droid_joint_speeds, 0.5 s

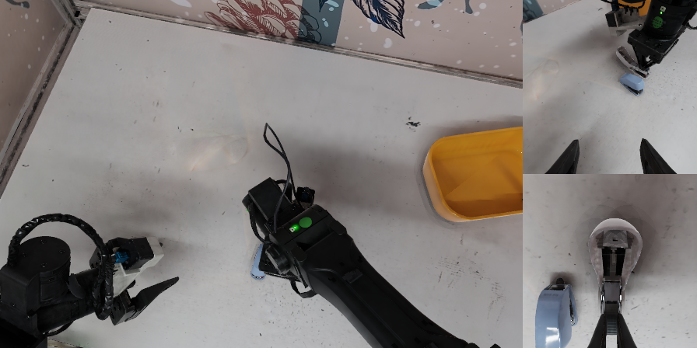R joints 46 118 87 -57 2 46, 275 -27 36, 4 0 -100, -1 -100 0, 11. L joints -13 42 21 -19 29 23, 216 171 126, 54 -63 -56, -76 -65 -1, 58. Camera 157 5 760, 35 7 -93, 21 -98 0

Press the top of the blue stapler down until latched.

[0.00, 0.01, 0.02, -0.02, -0.01, 0.01, 0.73, 0.00, 0.00, 0.00, 0.00, 0.00, 0.00, 0.40]
